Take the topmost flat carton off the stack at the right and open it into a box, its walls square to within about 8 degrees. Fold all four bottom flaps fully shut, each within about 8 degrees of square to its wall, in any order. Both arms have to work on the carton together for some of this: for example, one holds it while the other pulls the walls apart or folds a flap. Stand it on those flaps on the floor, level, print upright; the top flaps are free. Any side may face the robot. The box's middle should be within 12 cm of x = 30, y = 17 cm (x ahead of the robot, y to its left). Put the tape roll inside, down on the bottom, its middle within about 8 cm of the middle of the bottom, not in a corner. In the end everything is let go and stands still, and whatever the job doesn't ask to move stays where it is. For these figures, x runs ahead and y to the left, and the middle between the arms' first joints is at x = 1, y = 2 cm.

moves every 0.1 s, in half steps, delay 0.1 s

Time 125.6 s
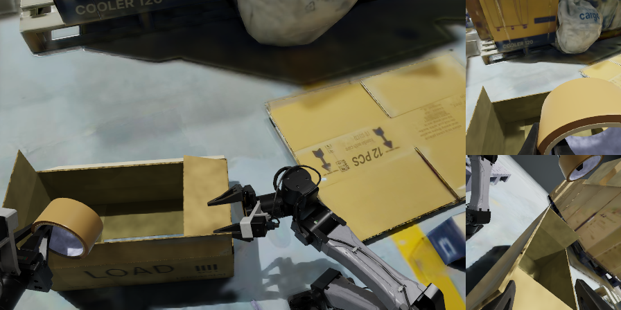C558 R487678322402504480482435574065 L424636303512528595599500488013

R504500487439502482500
R503502497452504486500
R502504507466506488500
R516498538476516491500
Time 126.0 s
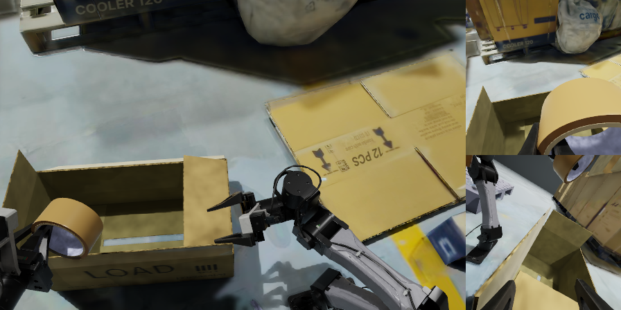C558 R488677319403504476477452585065 L424636303512528595599500488013

R529490565481524492500
R536484575485528494500
R545476580488532497505
R550470577490532497505
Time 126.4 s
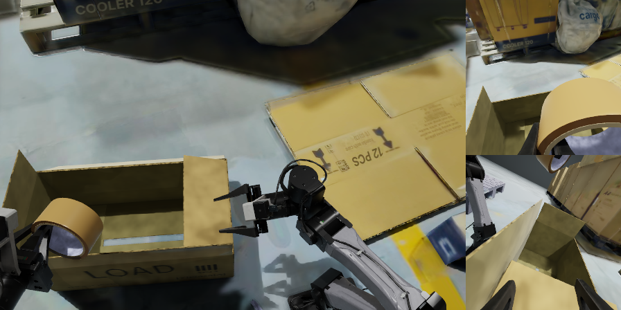C558 R491677326401505485484457589065 L424636303512528595599500488013

R551472575492532500500
R556476573492532500507
R559480570494534500507
R563480571494534500505
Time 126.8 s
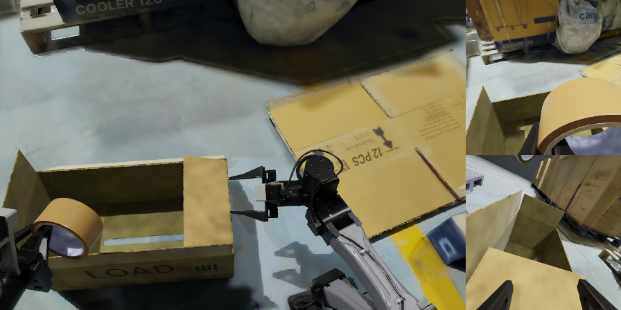C558 R500676340400505503501458591073 L424636303512528595599500488013

R564478571494536500507
R563478571494536500507
R559478568494534500505
R543482550494526500500
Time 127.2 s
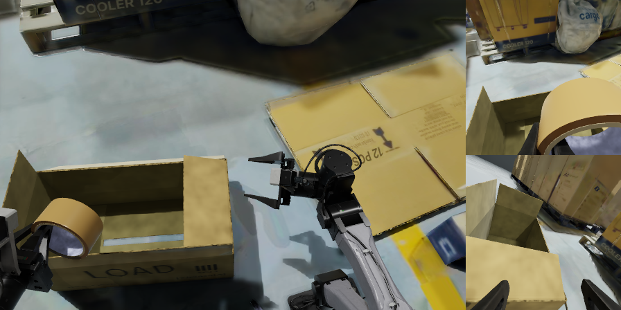C558 R508675349402505518515458590078 L424636303512528595599500488013

R538484547494522500507
R536488546492520500507
R538486549492522500500
R535486544494520500500
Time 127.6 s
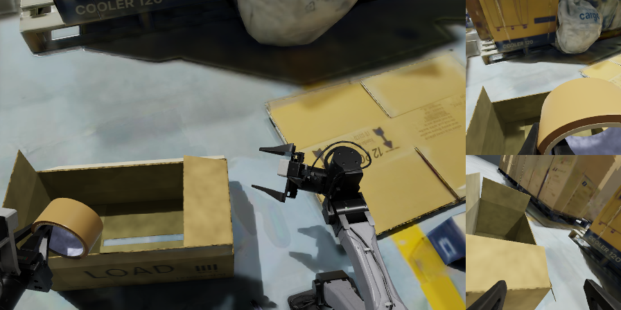C558 R513674354404505527523458588083 L424636303512528595599500488013

R531488536494518500500
R528488533496518501500
R528486533496516501500
R527486535496518501500
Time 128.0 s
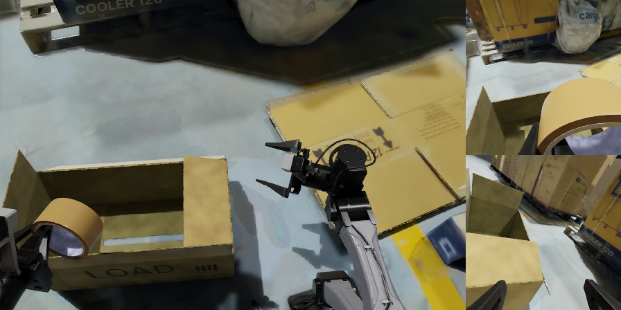C558 R516674357405505531527459587083 L424636303512528595599500488013

R528486538496518501500
R525484535496518501500
R523484530498516501500
R521482527498514501500
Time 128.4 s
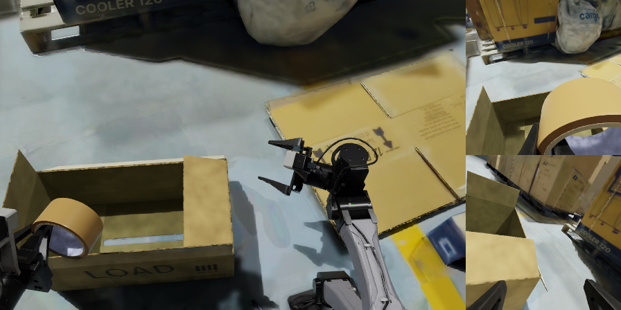C558 R517675359406506534529460587083 L424636303512528595599500488013

R519482527498514501500
R519484527498514501500
R518484524498514501500
R518482524498514501500
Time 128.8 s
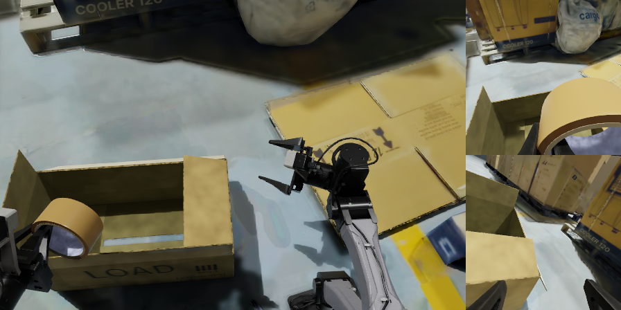C558 R518675359406506534529460587083 L424636303512528595599500488013

R515486519498512501500
R510492515496508501500
R505500510496506501500
R502502507
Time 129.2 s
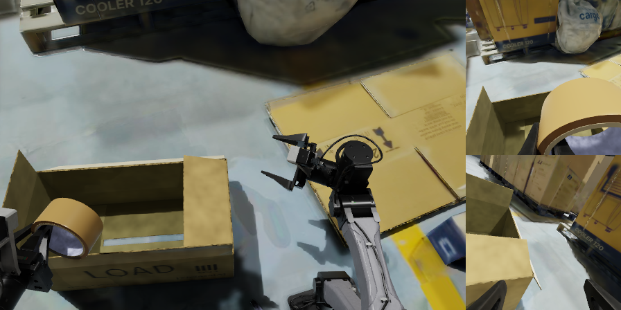C558 R520672362408505538533460585083 L424636303512528595599500488013

R501504502
hold
hold
hold
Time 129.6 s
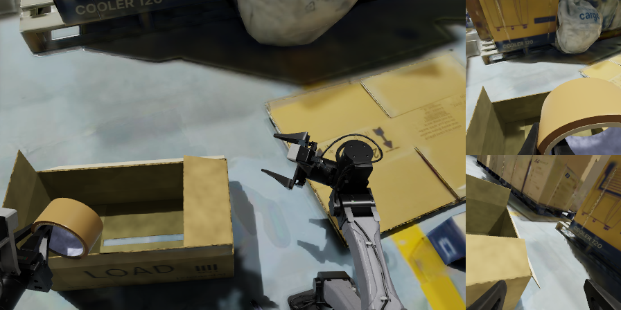C558 R520672362408505539534461585083 L424636303512528595599500488013

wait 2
R488506469498490493500
R476510441498480487500
R471508429501476484500
R465506413504470480505
R462512403502466480505
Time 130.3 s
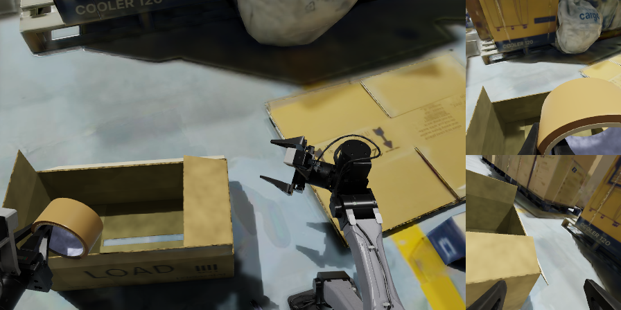C558 R518674357407511535529462588084 L424636303512528595599500488013

R465518408501466482500
R466520404499466481500
R466520402500464479500
R468516409501468482500
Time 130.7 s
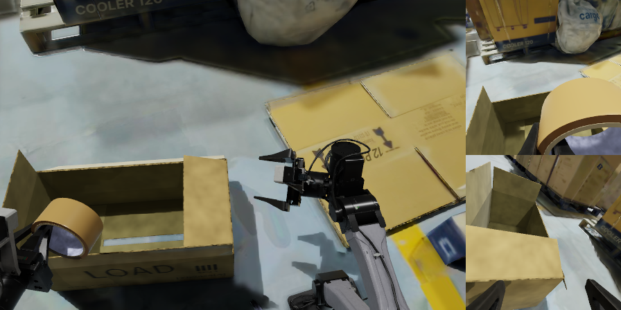C558 R511675344404522518509462592087 L424636303512528595599500488013

R462518418502470480500
R452524423500472477500
R438520436502472478500
R432520455504478480500
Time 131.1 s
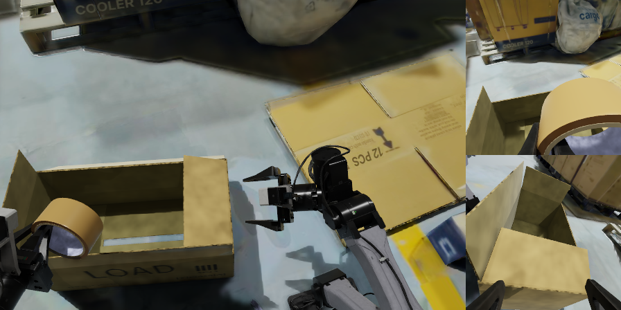C558 R504677332405530504492462592087 L424636303512528595599500488013

R426518474503482482500
R420520487501486482500
R434512483503490488500
R450506473506490495500
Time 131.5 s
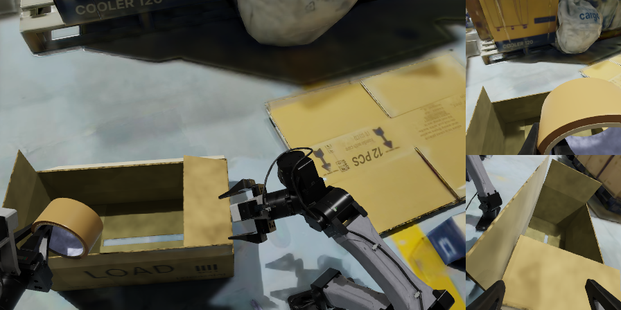C558 R491683325411544489473468591087 L424636303512528595599500488013

R475498459508490502500
R483496451508488509500
R491504445508488509500
R496510443505488510500
